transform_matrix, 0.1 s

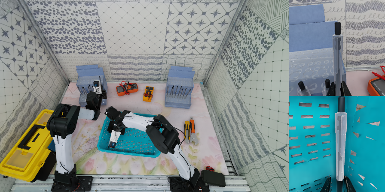R 281 127 26, 6 41 -91, 9 91 41, 18. L 576 238 140, 100 2 -3, 2 -100 -7, 9. Camera -115 -67 888, 63 0 -78, 0 -100 1
right matrix: -0.994 0.093 0.064 0.281 0.111 0.907 0.406 0.127 -0.020 0.410 -0.912 0.026; gripper: 0.018
left matrix: 0.033 0.019 0.999 0.576 -0.069 -0.997 0.021 0.238 0.997 -0.070 -0.032 0.140; gripper: 0.009

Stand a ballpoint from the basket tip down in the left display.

right matrix: -0.994 0.096 0.061 0.281 0.112 0.907 0.407 0.133 -0.017 0.411 -0.912 0.016
left matrix: 0.021 0.001 1.000 0.575 -0.055 -0.998 0.002 0.237 0.998 -0.055 -0.021 0.139; gripper: 0.000
